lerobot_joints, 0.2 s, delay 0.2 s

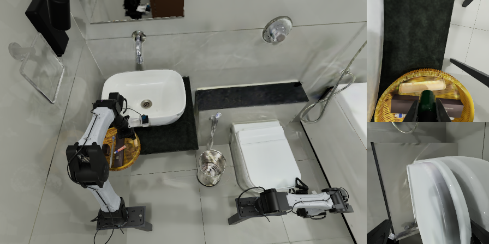R joints -92 189 85 37 -70 25, 145 -652 -284, 93 -17 -32, -31 7 -95, 95. L joints -3 106 90 -73 13 75, 346 251 136, 1 -22 -97, -98 -18 3, 22. Camera -116 21 986, 52 -2 -86, -7 -100 -2
{"right_j1.pos": -92.4, "right_j2.pos": 188.9, "right_j3.pos": 85.3, "right_j4.pos": 36.8, "right_j5.pos": -70.0, "right_j6.pos": 25.4, "right_grip.pos": 100, "left_j1.pos": -3.4, "left_j2.pos": 106.0, "left_j3.pos": 90.0, "left_j4.pos": -72.9, "left_j5.pos": 13.0, "left_j6.pos": 75.3, "left_grip.pos": 23}

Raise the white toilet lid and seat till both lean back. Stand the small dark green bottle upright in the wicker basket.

{"right_j1.pos": -92.5, "right_j2.pos": 189.1, "right_j3.pos": 85.4, "right_j4.pos": 35.9, "right_j5.pos": -69.9, "right_j6.pos": 24.9, "right_grip.pos": 99, "left_j1.pos": 3.8, "left_j2.pos": 104.5, "left_j3.pos": 81.4, "left_j4.pos": -65.8, "left_j5.pos": 14.3, "left_j6.pos": 83.0, "left_grip.pos": 18}
